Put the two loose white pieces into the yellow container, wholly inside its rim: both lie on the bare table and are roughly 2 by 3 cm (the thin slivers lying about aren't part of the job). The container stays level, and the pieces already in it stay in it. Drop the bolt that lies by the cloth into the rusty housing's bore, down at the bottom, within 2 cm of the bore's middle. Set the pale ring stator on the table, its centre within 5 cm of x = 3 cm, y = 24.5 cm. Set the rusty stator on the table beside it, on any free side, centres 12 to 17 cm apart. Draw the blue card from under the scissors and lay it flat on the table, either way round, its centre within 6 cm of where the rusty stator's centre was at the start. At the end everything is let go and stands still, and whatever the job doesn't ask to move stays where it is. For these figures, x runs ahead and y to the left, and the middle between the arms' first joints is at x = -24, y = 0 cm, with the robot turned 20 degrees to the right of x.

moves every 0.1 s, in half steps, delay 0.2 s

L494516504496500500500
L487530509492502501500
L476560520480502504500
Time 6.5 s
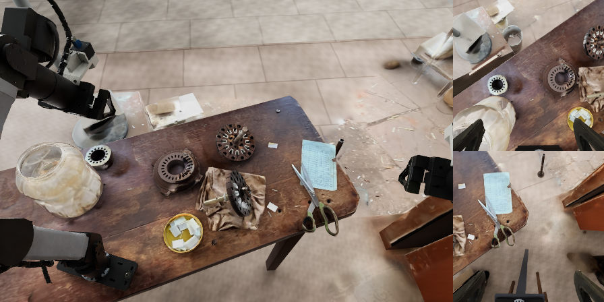C556 R597619311512590542595502470093 L427616357513587547596500472094

L466580531472504504500
L460604546458506505500
L452618552451508508500
L444624555445506511500
L436618551445504515500
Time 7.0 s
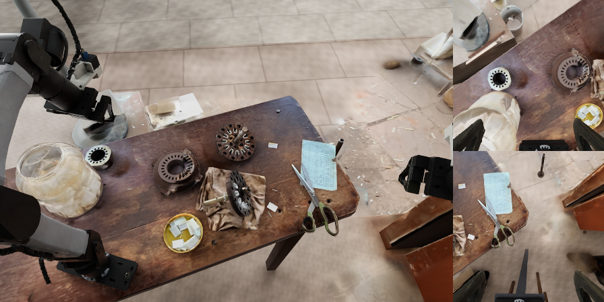C556 R597619311512590542595502470093 L420631363510595530596498473094

L427612540449498516500
L422610527449494518500
L424612506455490516500
L429610494461486515500
L448594482471488512500
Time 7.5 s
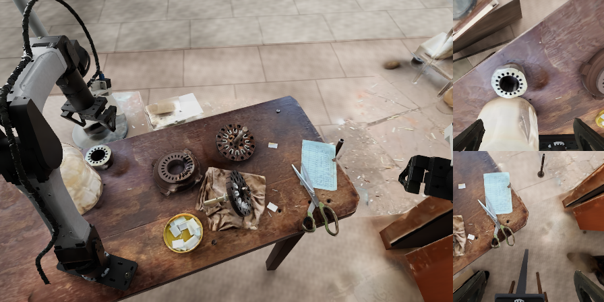C556 R597619311512590542595502470093 L408659376503600495597496476094

L464584479479488510500
L480564478484490505500
L488546481488492503500
L493526485492494503500
L495514486492496503500
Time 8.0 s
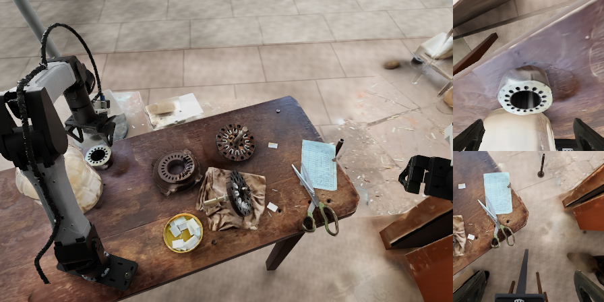C556 R597619311512590542595502470093 L400676375498598481598499482094

L497510484492496501500
L497506482490496501500
L499506482490496499500
L498506480490496499500
L498506480490498499500
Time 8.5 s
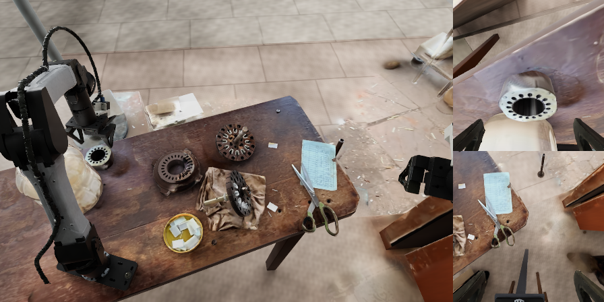C556 R597619311512590542595502470093 L399678375497598482599500483094

L500504482490498499500
L501504484492500499500
L501500490
L502498496
hold
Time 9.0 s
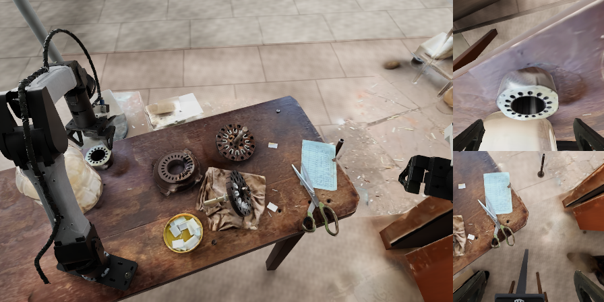C556 R597619311512590542595502470093 L399679373497598479599499484094

hold
hold
hold
L498516496
L497534490
L497554488
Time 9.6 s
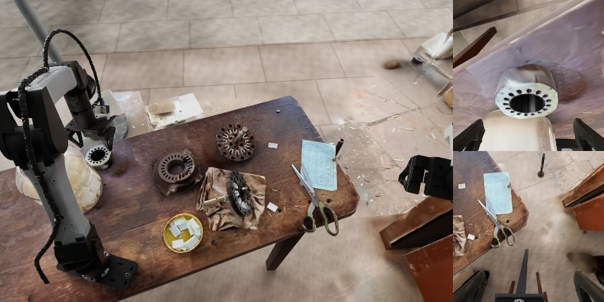C556 R597619311512590542595502470093 L399679373497597477599499484094

L494560495506500501500
L493550507510500503500
L493540515512500503500
L494522521512502503500
L496512518510502501500
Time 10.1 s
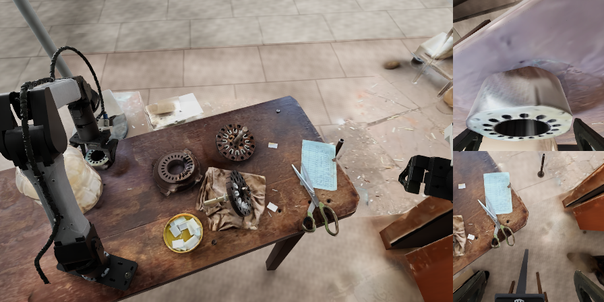C556 R597619311512590542595502470093 L399689367498596473599498485094

L495506516508502501500
L497506512506502500500
L497504510
L497504508
L499504506
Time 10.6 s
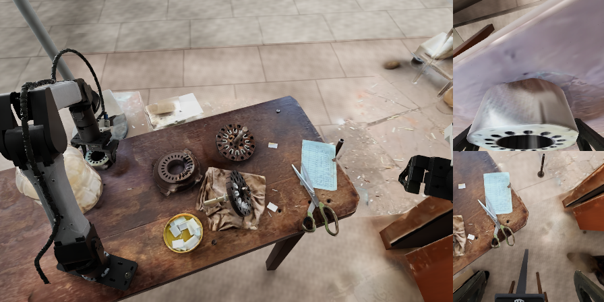C556 R597619311512590542595502470093 L399690369497597476599499485094

L500504504
hold
hold
hold
hold
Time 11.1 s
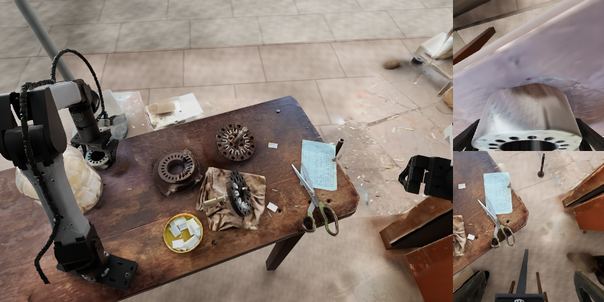C556 R597619311512590542595502470093 L398691369497598478599499484094

hold
L502498500500498500468
L500498500500498500468
L500498500500500500481
L500498500500500502481
L500498500500500502481
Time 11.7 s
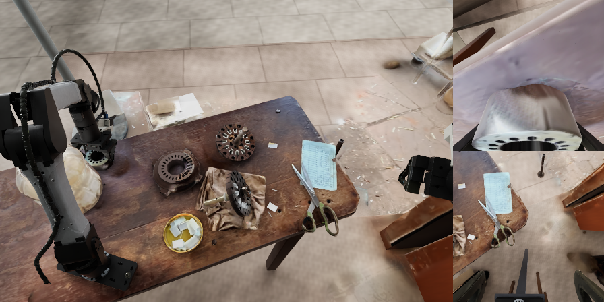C556 R597620311512590542595502470093 L398691370497598478599499484082

L501470510504500502490
L502442522506500503490
L510428525506508503490
L514416527506516503490
L539418509504536502490
L561422489500554502490
L585428463498574502490
L600426446500588502490
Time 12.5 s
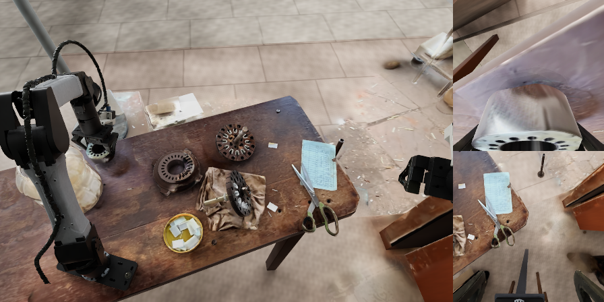C556 R597620311512590542595502470093 L401687374495598481597500475082

L596428426504596504490
L586434425510600503490
L563444418512600503490
L549454418514600503490
L529464413514600505490
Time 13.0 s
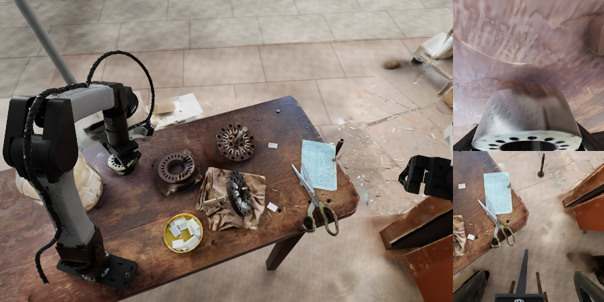C556 R597620311512590542595502470093 L423684359486597481567495426082

L517470412514600505490
L500482428514592505490
L491492443514584505490
L488508477516564505490
L490518499516550505490
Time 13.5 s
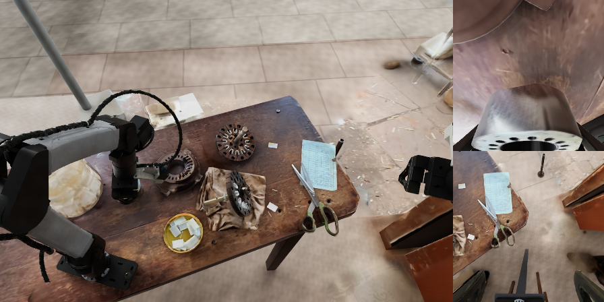C556 R597620311512590542595502470093 L430683336480598493512495401082

L496518520516532503490
L503514532518520500490
L504504528514512499490
L503504518508508501490
L501498512506504501490
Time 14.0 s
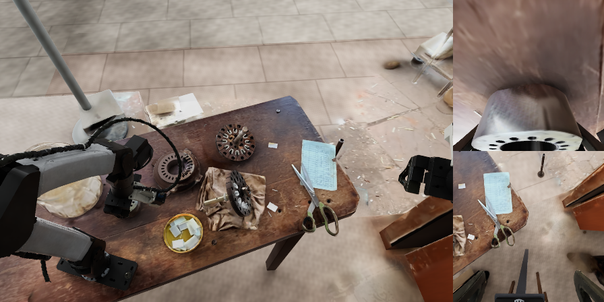C556 R597620311512590542595502470093 L428690330479598498488496401082

L501498510506504501490
L503498510506502500490
L503498510506502500490
L503498510506502500490
L503498510506502500490
L503498510
L503498510
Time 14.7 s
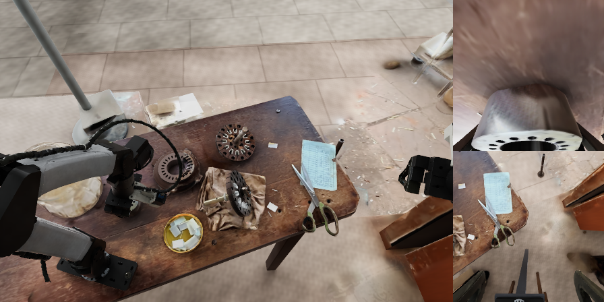C556 R597620311512590542595502470093 L428691331479598500486497401082

L503498510
L503498508
L503498508
L502498506504500500514
L502496506502500500512
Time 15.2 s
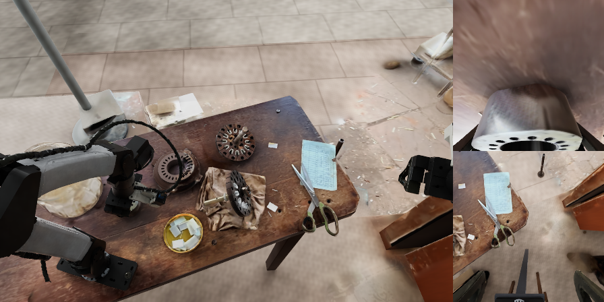C556 R597620311512590542595502470093 L428691331478598501486497401082

L502496504502500500510
L500496498
L500496496
L500496496
L500476494
L499456492
L503440488498502498500
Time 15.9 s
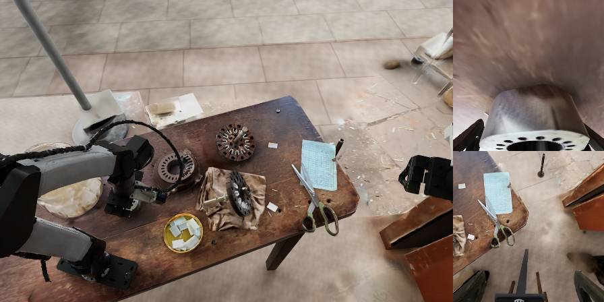C556 R597620311512590542595502470093 L428691332479598503485500401092

L507436483496506496500
L531454467494512495500
L556470451489516493500
L593490432485520489460
L618498424487516485460
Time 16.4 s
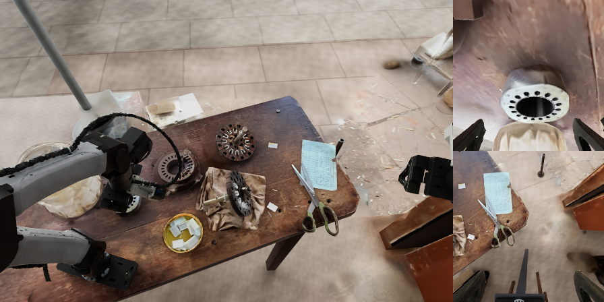C556 R597620311512590542595502470093 L432680332481598508479504402092

L642502422487514483460
L652504421487508483480
L656504425487504485490
L659500429489502485500
L657498435489502485500
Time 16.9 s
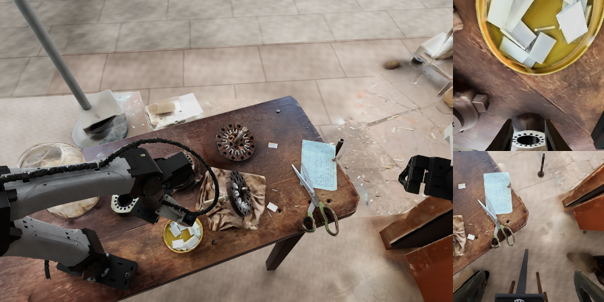C556 R597620311512590542595502470093 L458679318490599506457501410035

L655496439489502485500
L628506449489502489500
L605514457489502491500
L564528471490500495500
L539534481490498497500
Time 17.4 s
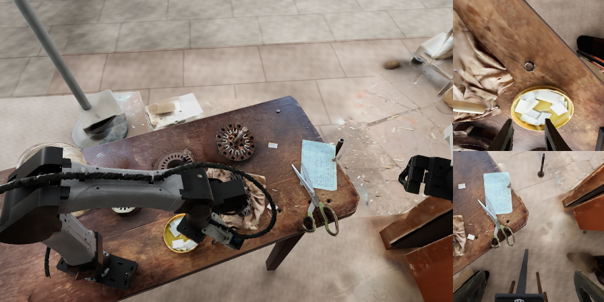C556 R597620311512590542595502470093 L488678306500600503447503415034

L519528488492496499500
L513520493494496499500
L507516493494496500500
L505516492494496500500
L503516492494496500500
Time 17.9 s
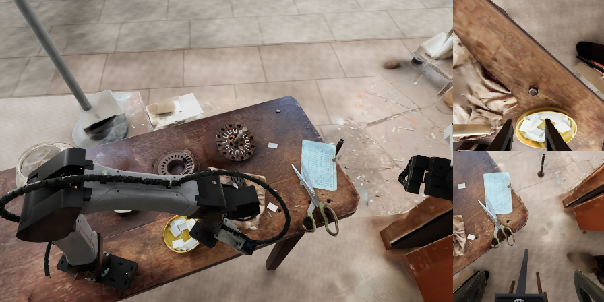C556 R597620311512590542595502470093 L494681304502600502446502416034

L503516492494496502500
L501514492494498502500
L500510494
L500504496
hold
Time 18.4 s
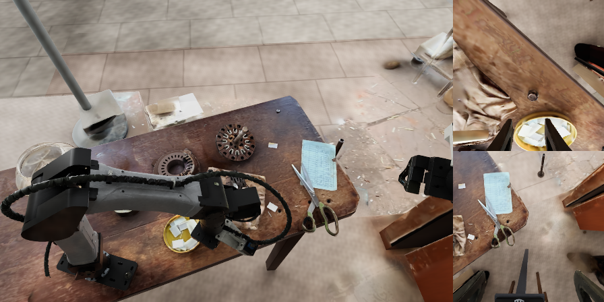C556 R597620311512590542595502470093 L495682303502600500447500415034

hold
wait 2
L496514496
L495528492
L495542490
L500550494
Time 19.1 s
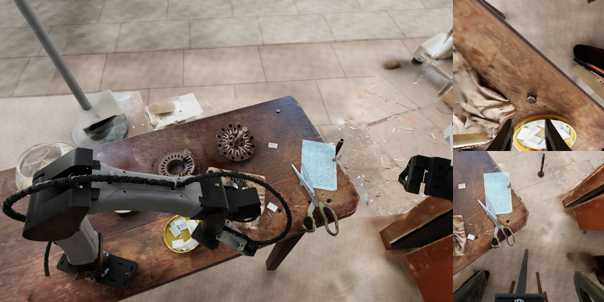C556 R597620311512590542595502470093 L495684303502600499447500415034

L504544498
L508534501
L510518501
L510508501
L504504502
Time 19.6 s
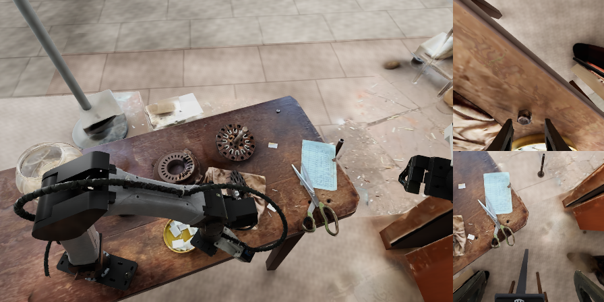C556 R597620311512590542595502470093 L493692301500600498447499415034

hold
hold
L498504500
hold
hold
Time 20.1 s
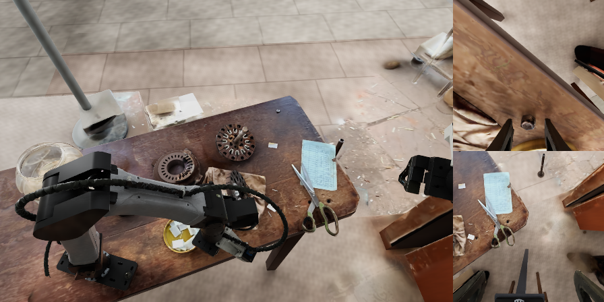C556 R597620311512590542595502470093 L495692302502600499447500415034

hold
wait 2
L500500500500500500472
L500500500500500500472
L500500500500500500487
L500500500500500500493
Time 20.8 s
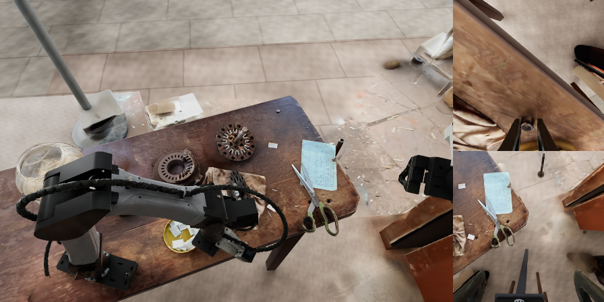C556 R597620311512590542595502470093 L494692302502600499447500415017

L500500500500500500493
L500500500500500500493
L500482500502498498490
L498464502503498494490
L485444513506490481490
L472426526509484467490
L449418558510472453490
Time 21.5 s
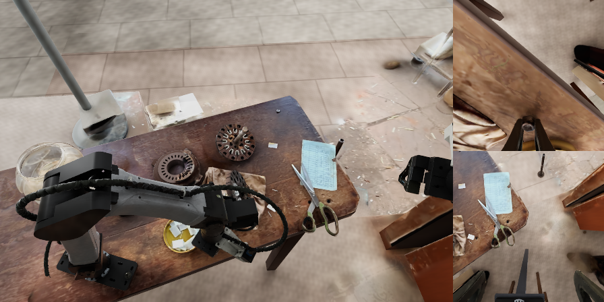C556 R597620311512590542595502470093 L494692301502600499448500415015

L441422589509462443490
L435436616502448448490
L436446626496446454490
L447454633487440469490
L449462635482438479490
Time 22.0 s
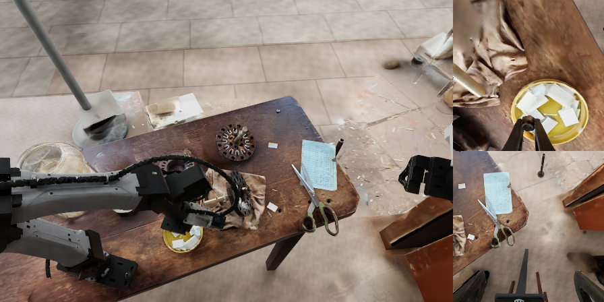C556 R597620311512590542595502470093 L478680316525597506475513404015

L461466630477434494490
L471468629476430506490
L477478614475426518490
L476490596474420526490
L474508570479422534490
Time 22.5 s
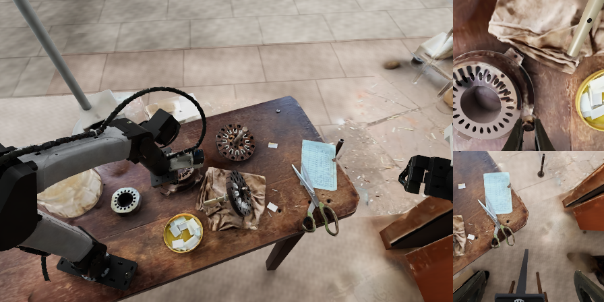C556 R597620311512590542595502470093 L466676345526596508525501403015

L472520552481424540490
L472534528489442533490
L477544516494460525490
L483538507499476514490
L489534507503486508490
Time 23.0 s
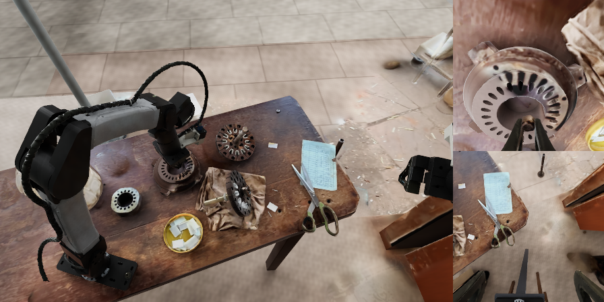C556 R597620311512590542595502470093 L465682358506600501562497422015

L493520509504492504490
L495508510506496501490
L497500512506498501490
L497498510506498501490
L495498508
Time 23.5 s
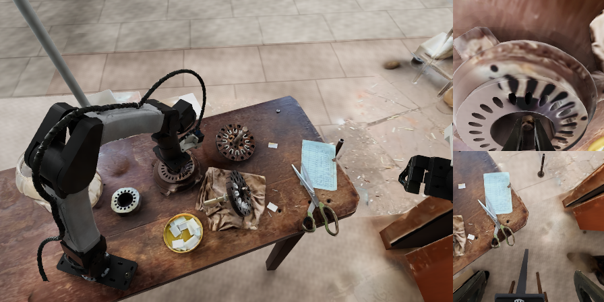C556 R597620311512590542595502470093 L463688357502600499568498427015

L495498506
L495496506
L496496504
L498496504
L500496502
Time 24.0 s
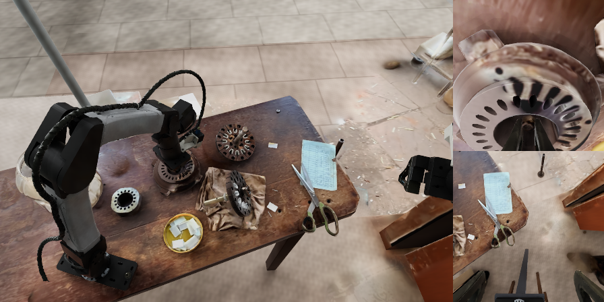C556 R597620311512590542595502470093 L463688358502600501569499427015

L500496500
L500496500
L500496500
L502496500
L502496500
L500496500
L500496502
hold
L502496500
L502496500
L502496502
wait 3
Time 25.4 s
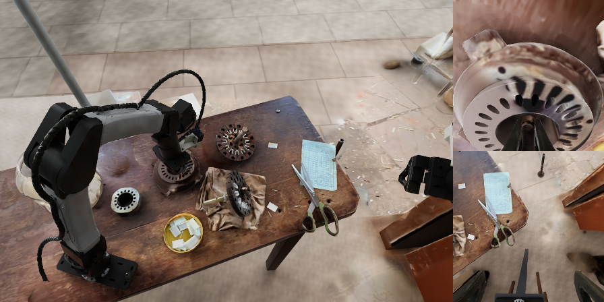C556 R597620311512590542595502470093 L463688358501600502569500427015

L500498500500500500514
L500498500500500500507
hold
hold
hold
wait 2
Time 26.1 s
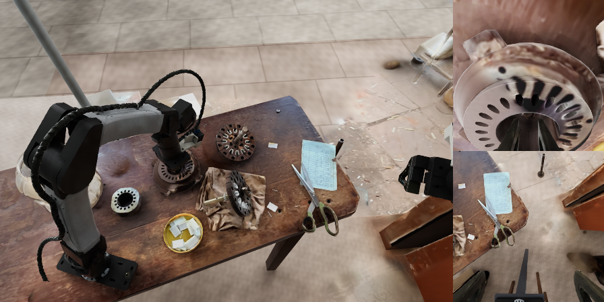C556 R597620311512590542595502470093 L463687358501600502569500427021

L500480500
L500462500
L506444505504502500500
L513434509508504497500
L537442515514506495500
L560454519520508494500
L597462530528512494529
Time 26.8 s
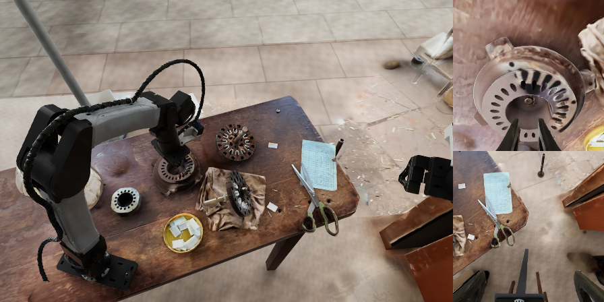C556 R597620311512590542595502470093 L464679360503600505568501427021

L622466542535512491529
L643462552541510489515
L651468558543508488500
L641474556542504493500
L629474553542502493500
